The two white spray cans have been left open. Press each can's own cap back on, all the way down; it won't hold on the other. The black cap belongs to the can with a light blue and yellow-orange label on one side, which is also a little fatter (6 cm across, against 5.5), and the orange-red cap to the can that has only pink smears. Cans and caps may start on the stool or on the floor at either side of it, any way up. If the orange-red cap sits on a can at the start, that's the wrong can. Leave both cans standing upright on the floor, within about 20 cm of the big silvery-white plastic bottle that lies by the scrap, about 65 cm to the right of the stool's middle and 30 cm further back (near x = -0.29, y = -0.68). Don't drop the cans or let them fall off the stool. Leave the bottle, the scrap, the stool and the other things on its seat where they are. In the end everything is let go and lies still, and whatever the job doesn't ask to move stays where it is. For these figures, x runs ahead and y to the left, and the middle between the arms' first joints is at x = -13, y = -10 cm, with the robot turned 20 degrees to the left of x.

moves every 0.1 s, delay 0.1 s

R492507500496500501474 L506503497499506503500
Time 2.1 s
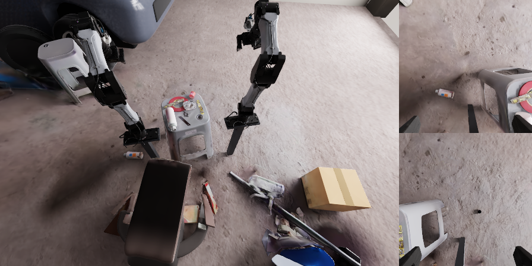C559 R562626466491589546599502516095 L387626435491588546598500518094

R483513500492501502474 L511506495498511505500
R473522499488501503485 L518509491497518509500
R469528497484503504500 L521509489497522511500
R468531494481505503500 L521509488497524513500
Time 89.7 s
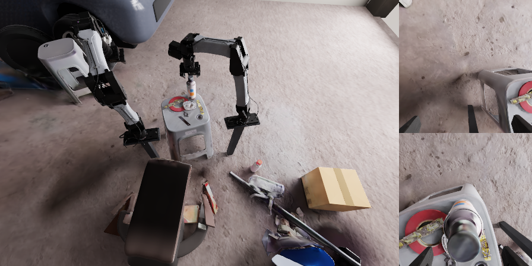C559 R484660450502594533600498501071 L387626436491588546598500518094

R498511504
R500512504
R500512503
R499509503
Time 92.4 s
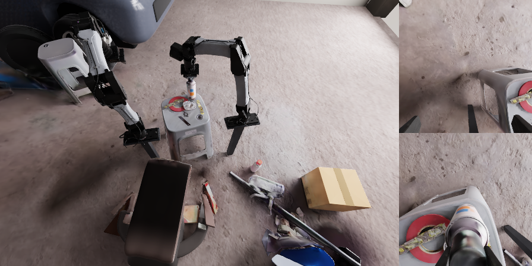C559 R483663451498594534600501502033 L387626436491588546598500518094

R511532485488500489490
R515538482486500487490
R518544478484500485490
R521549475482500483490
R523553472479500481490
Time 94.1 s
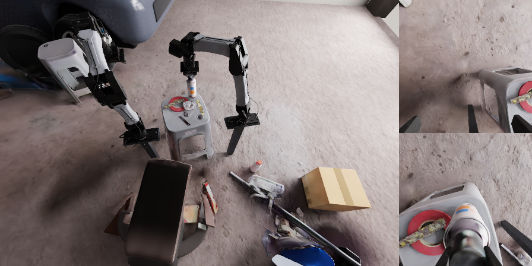C559 R484659451500595531600499502033 L387626436491588546598500518094

R499493502
R497492503
R495492503503500502490
R496494503503500502490
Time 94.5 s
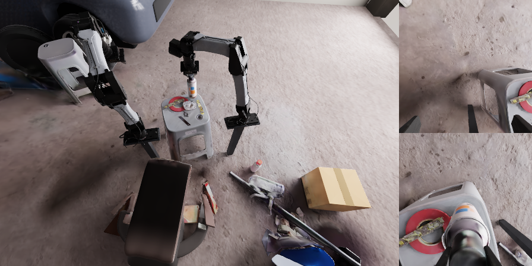C559 R484659451501595530600498502033 L387626436491588546598500518094

R498496502
R499498502
R500498502
R500498502
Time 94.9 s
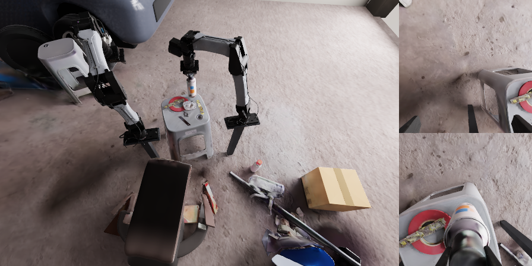C559 R484658451501595531600498502033 L387626436491588546598500518094

R500498501
hold
hold
hold
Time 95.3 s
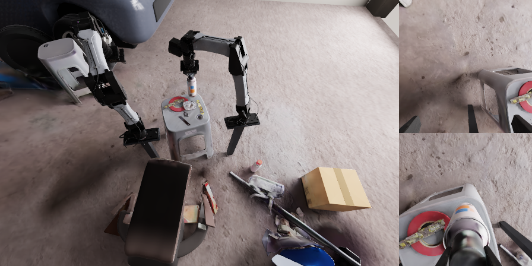C559 R484658451501595532600498501033 L387626436491588546598500518094

hold
R506487500499499500490
R513476500498498500490
R527477499495495499490
R541484497493493498490
R551495493490491497490
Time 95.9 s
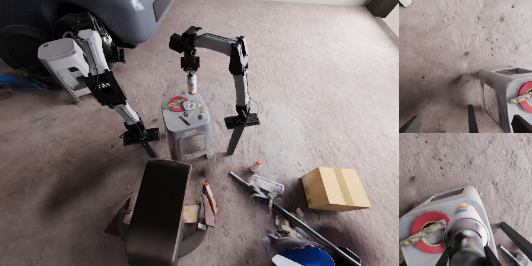C559 R488652454500595532600500502033 L387626436491588546598500518094

R553502488489489497490
R547509486488488498490
R543513486488487499490
R539516487489487501490
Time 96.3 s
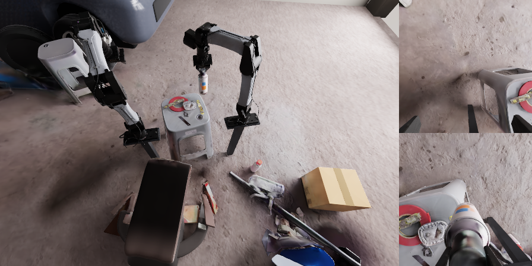C559 R504652453502597525600496507033 L387626436491588546598500518094

R537517489490488503490
R535519490491488505490
R533520491491488506490
R531521492492489506490
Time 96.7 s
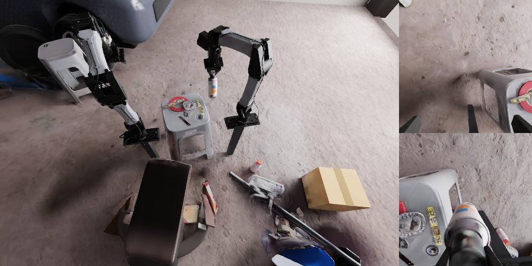C559 R521658451501599517599497514033 L387626436491588546598500518094

R530522493493489507490
R528523494494490508490
R528524494495490508490
R527524495496490508490
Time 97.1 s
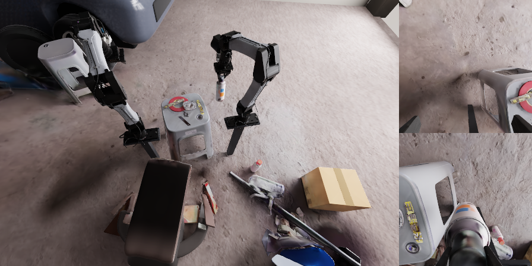C559 R532664451498599512599500517033 L387626436491588546598500518094

R526525496496490509490
R526525496497491509490
R525525496498492509490
R525525495499492509490
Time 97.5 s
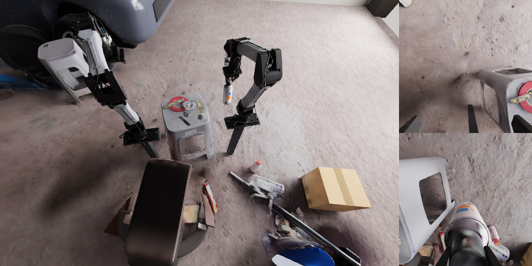C559 R545672451495599510598503518033 L387626436491588546598500518094

R524525494499492509490
R524525494500492508490
R523525493500492508490
R523524493501493508490
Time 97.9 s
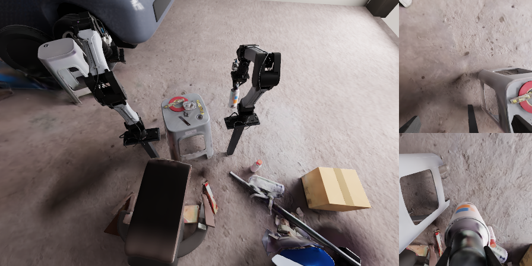C559 R559680449493599508598506517033 L387626436491588546598500518094

R523524492501493508490
R523525492502494508490
R523525491501494508490
R523526490501494508490
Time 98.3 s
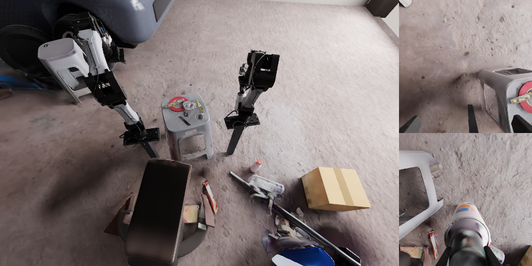C559 R570686448492599509599507516033 L387626436491588546598500518094

R522527489501494508490
R521528488501494508490
R521527488501494509490
R521527488502494509490
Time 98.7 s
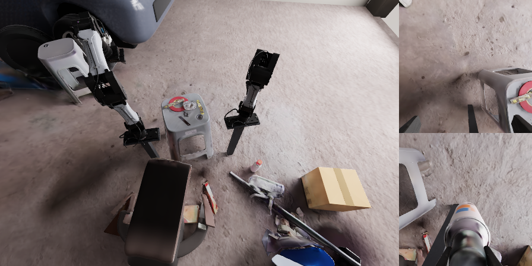C559 R583693444492599509599507514033 L387626436491588546598500518094

R520526488503494509490
R519526486504494509490
R518526486504495509490
R517527485504495510490
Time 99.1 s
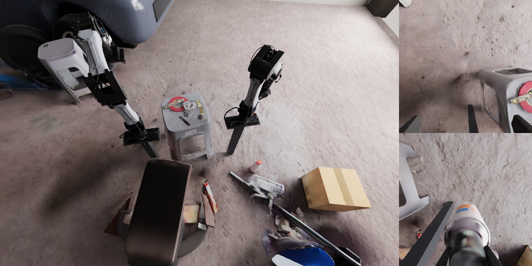C559 R597702439490599509599509512033 L387626436491588546598500518094

R516527484505496510490
R515526484506496509490
R516524485507496508490
R516524486507496508490
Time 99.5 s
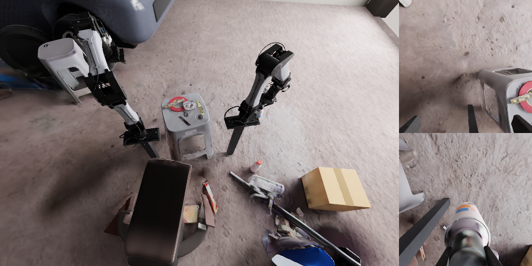C559 R605709432487599508599512510033 L387626436491588546598500518094

R516524486508497508490
R515524484508498507490
R512524483508498507490
R510525481509499507490
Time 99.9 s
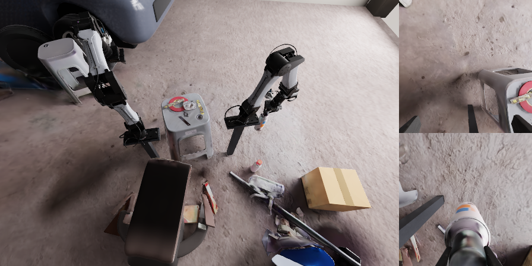C559 R615718423485598510599514508033 L387626436491588546598500518094

R508526481509499507490
R506527480509500507490
R505527480509500507490
R504527480510500506490
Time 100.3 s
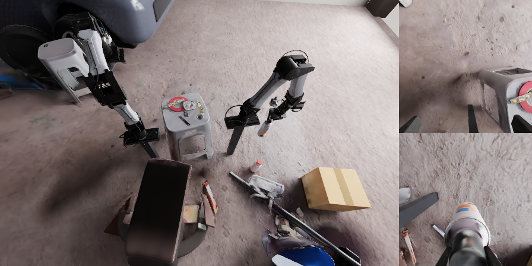C559 R623727413484598513599516504033 L387626436491588546598500518094

R502527480510501506490
R500527480510501505490
R498527481511501505490
R497528481511502505490
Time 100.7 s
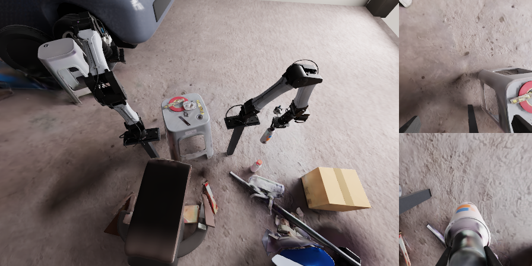C559 R628734404485598515599515500033 L387626436491588546598500518094

R497528481511503505490
R498528482512503504490
R497527483512503503490
R497527484512504502490
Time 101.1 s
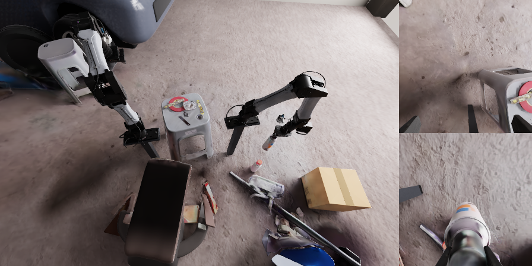C559 R634744391487597519599514494033 L387626436491588546598500518094

R497527485513505502490
R497527486513505501490
R497527486513505500490
R497527487513506499490
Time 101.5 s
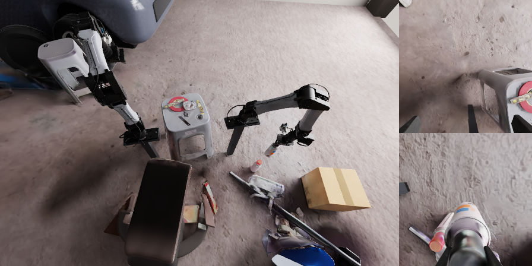C559 R638752381492597521599511488033 L387626436491588546598500518094

R497527487513506499490
R498527487513506498490
R498527488513506498490
R497527488513507497490
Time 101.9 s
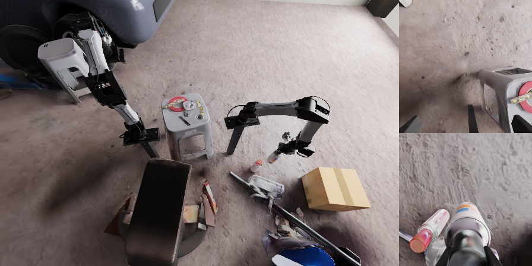C559 R642760369498597523598507480033 L387626436491588546598500518094

R496528489513507497490
R495529490513507496490
R495530491513506496490
R494531497512505496490
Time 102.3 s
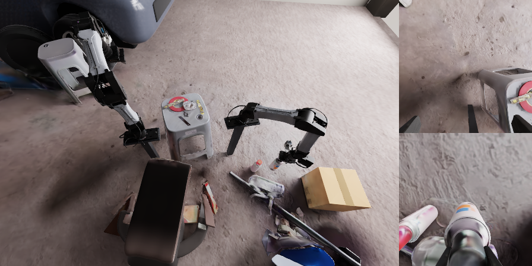C559 R645769356507597525595501470033 L387626436491588546598500518094

R492531503512504497490
R491523513512501498490
R490521520512500499490
R490520523512499499490
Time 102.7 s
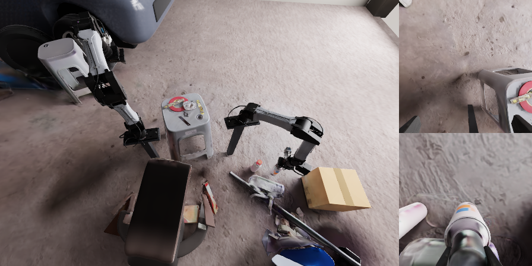C559 R646777351510596524594499466033 L387626436491588546598500518094

R490516523512499499490
R489516523512499500490
R489514523512500500490
R489515522511500500490
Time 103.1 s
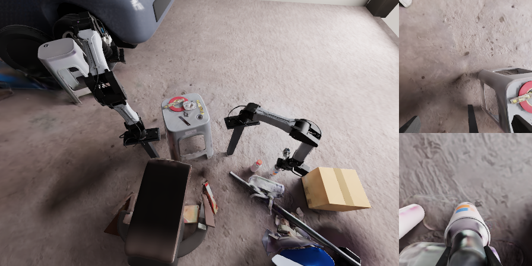C559 R646781351511596525594498467033 L387626436491588546598500518094

R488515523512500500490
R487512524512500500490
R488511524512500500490
R488511523512500500490
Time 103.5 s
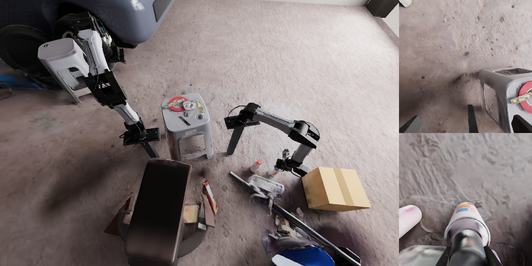C559 R646784351511596525594498467033 L387626436491588546598500518094

R490510520510500500490
R490509517508500500490
R489507517508500501490
R489506518508500501490
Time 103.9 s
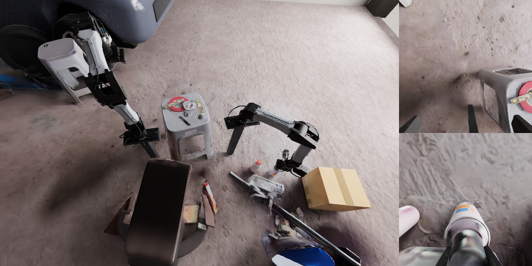C559 R647785351512596524594497467033 L387626436491588546598500518094

R488506518509500501490
R487506519509499502490
R486506520509499502490
R486507520509500502490
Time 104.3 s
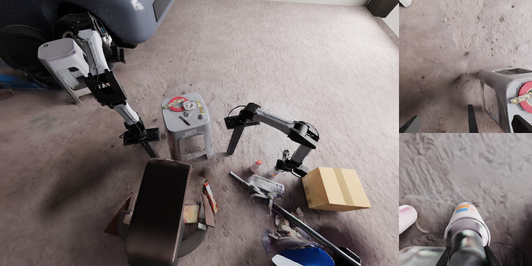C559 R647785350512596524594496467033 L387626436491588546598500518094

R486506520509500502490
R488504518508500502490
R489503514506500502490
R489503513506500502490
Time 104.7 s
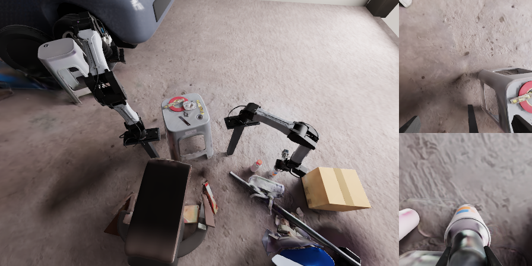C559 R646786352513595527594497467033 L387626436491588546598500518094

R490503513505499502490
R491503512505500502490
R492503511504500503490
R492503510503500503490
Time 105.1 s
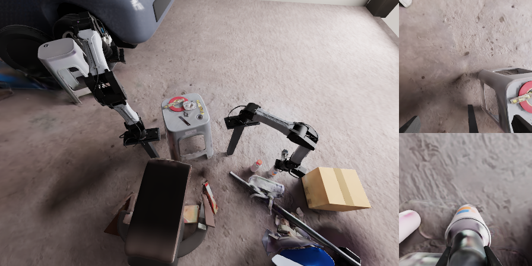C559 R646786352514595529594496467033 L387626436491588546598500518094

R493503509503500503490
R493503509503500503490
R501499498499500500490
R510496488495500497490
R509496488495500497540
R509496489496500497540
R509496488495500497540
R515495481493500496516
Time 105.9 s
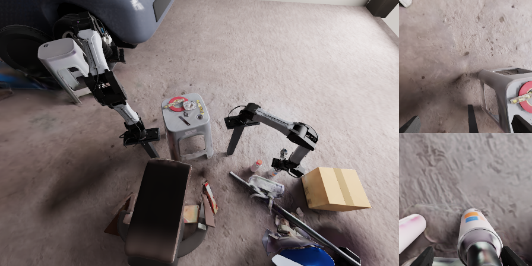C559 R643786356511594533594500466074 L387626436491588546598500518094

R520493476491500495511
R521493475490500494505
R521493475490500494500
R519494477490500495500
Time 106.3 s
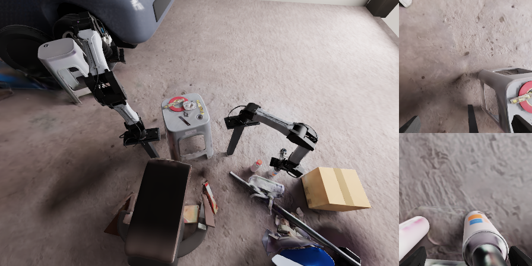C559 R643786355512594533594500466085 L387626436491588546598500518094

R517493480492500496500
R513489484494500497500
R508486489497500498500
R504481493
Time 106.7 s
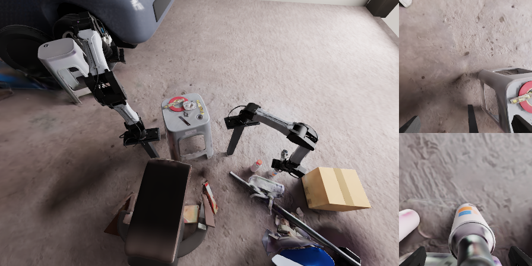C559 R646786351514595527594496467085 L387626436491588546598500518094

R499479497
R494476499
R493474499502500501500
R492463496
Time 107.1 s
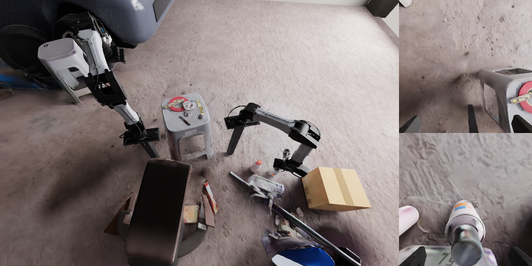C559 R647780350515595526594494467085 L387626436491588546598500518094

R490453495503500502500
R486446499505500503500
R485445502506499504500
R483453507506499505510
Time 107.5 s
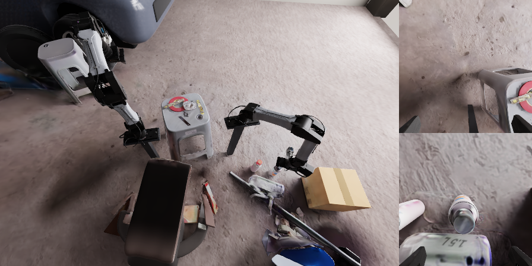C559 R646767348515595526594494467085 L387626436491588546598500518094

R481461512507499505510
R482477513507500505506
R485488511506500504500
R488496509505500503500
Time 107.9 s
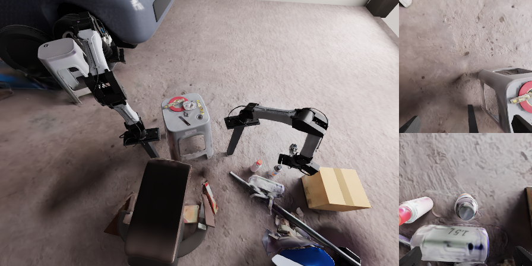C559 R644755348513595528594497467094 L387626436491588546598500518094

R490497508505500502500
R491497508504500502500
R491497507504500502500
R493497506504500501500
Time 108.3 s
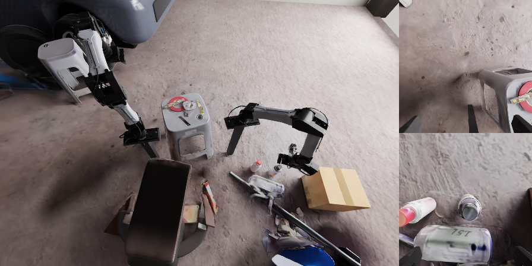C559 R643755349511595529595499467094 L387626436491588546598500518094

R497496504
R501497501
R502497501
R502499500
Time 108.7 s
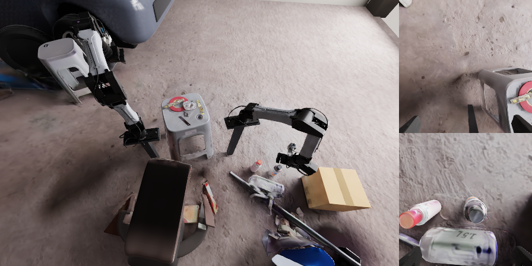C559 R641755350510594532595501467094 L387626436491588546598500518094

hold
hold
hold
hold
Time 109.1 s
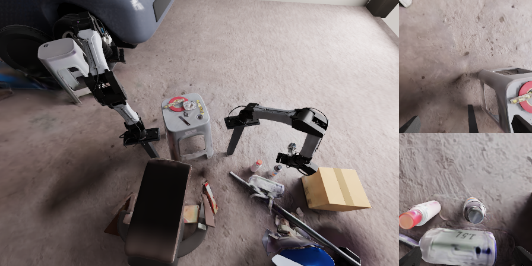C559 R641755350511594532595500467094 L387626436491588546598500518094

hold
hold
hold
hold
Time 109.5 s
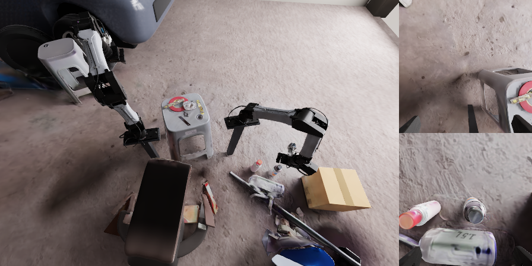C559 R641755350511594532595500467094 L387626436491588546598500518094

hold
hold
hold
hold
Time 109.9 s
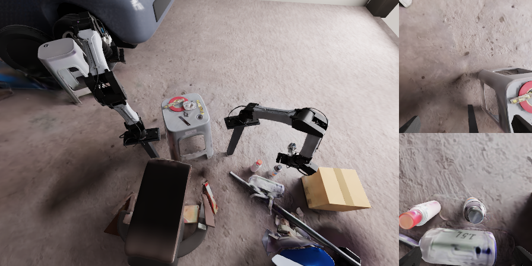C559 R641755350511594532595500467094 L387626436491588546598500518094

hold
hold
hold
hold
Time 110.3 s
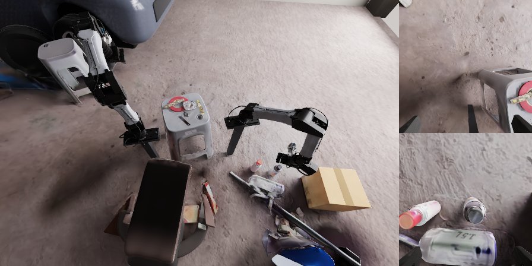C559 R641755350511594532595500467094 L387626436491588546598500518094

done
